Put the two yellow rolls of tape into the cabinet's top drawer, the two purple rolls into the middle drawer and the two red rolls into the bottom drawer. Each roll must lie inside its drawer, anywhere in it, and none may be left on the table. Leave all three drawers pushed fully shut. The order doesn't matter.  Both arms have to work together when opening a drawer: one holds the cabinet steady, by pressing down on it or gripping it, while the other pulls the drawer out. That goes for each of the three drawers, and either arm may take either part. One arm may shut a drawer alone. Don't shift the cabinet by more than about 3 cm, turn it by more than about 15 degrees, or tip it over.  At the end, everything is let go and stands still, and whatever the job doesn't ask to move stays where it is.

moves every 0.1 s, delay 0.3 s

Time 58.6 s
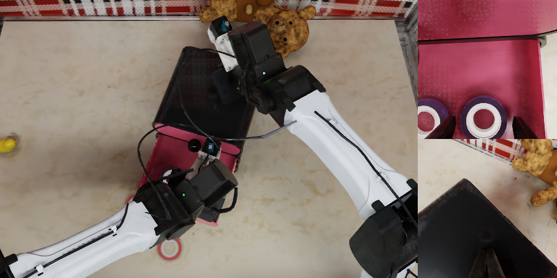C568 R512674358467574559587500550000 L502699304518587546592501462060

R502515497495500498500 L464444463528489492506
R502515497495500498500 L459466459530488490506
R502515497495500498500 L459509462529486489509
R503515497496501497500 L465532468531485486506
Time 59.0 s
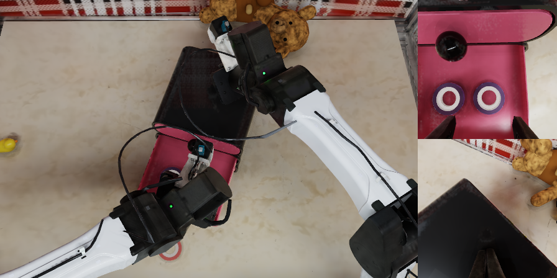C568 R512674358467574559587500550000 L497679297523577559594498465062

R503515497495501497500 L485546482524492488500
R503515497495501497500 L502547495518498489500
R502515497495500498500 L513530515509501493500
R502515497495500498500 L517518523504505499500
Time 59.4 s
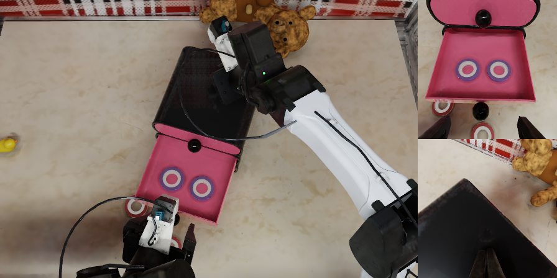C568 R512674358467574559587500550000 L486686282526560575595499468071

R502515497495500498500 L518501529504504499500
R503515497496501497500 L516498528504505499500
R503515497496501497500 L522495535507507498500
R503515497495501497500 L527491544510507496500
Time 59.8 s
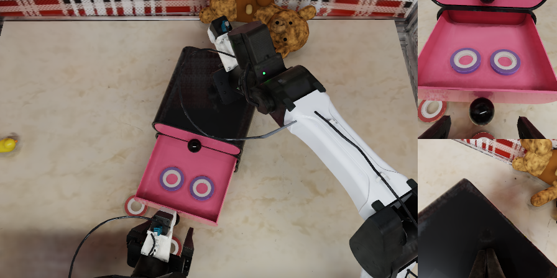C568 R512674358467574559587500550000 L487697286527553580595498469071

R502515497495500498500 L529491554512506496500
R502515497495500498500 L531488558512506496500
R502515497495500498500 L529487558512505496500
R503515497496501497500 L526489554511504496500
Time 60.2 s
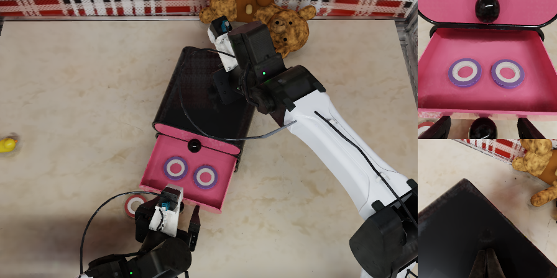C568 R512674358467574559587500550000 L490698298527550582595499469071

R503515497496501497500 L520494540507503498500
R503515497495501497500 L515498529503503499500
R502515497495500498500 L510498520502502500500
R502515497495500498500 L507499518501500500500
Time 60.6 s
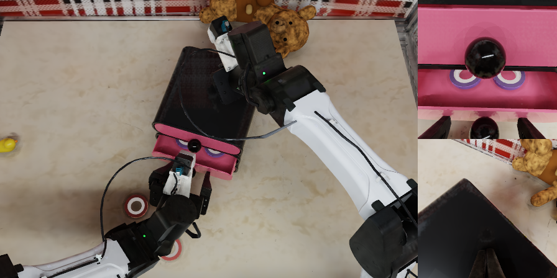C568 R512674358467574559587500550000 L496698316528544586595501469071

R502515497495500498500 L505502511
R503515497495501497500 L503503506
R503515497496501497500 L502505502
R503515497495501497500 L502505502
